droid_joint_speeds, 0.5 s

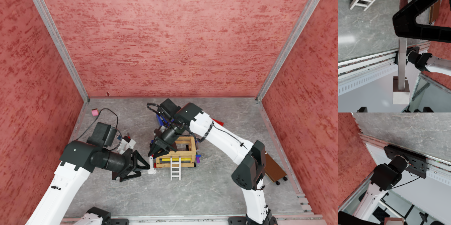R joints 46 119 120 -74 -49 59, 216 106 241, -42 65 -63, -24 -75 -61, 14. L joints -18 60 68 -78 45 -38, 144 134 270, 2 -75 -67, 19 -65 73, 49. Camera -101 51 885, 63 -2 -77, -1 -100 1

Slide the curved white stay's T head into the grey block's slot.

[0.00, 0.00, 0.00, 0.00, 0.00, 0.00, 1.00, -0.12, -0.02, -0.08, 0.16, -0.06, -0.16, 0.47]
